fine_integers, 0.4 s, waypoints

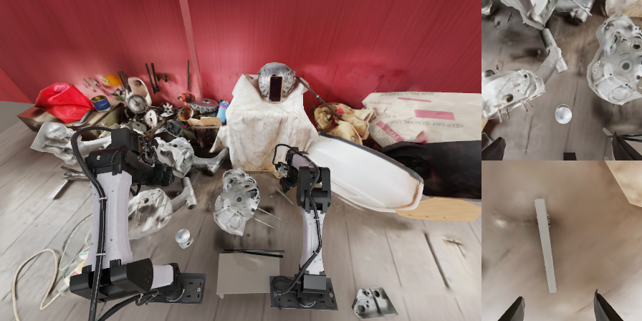R 471 -245 85, 5 -1 -100, 57 -82 4, 57. L 271 276 417, 48 -1 -88, 0 -100 1, 92. Camera -124 -36 943, 68 5 -74, 4 -100 -3
47114,-24477,8457,29708,9384,701,5732,27060,27624,41723,30319,5,7713,9180

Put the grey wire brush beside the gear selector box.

46474,-23602,6160,29724,10002,111,5614,27062,27622,41738,30317,-1,7722,9180
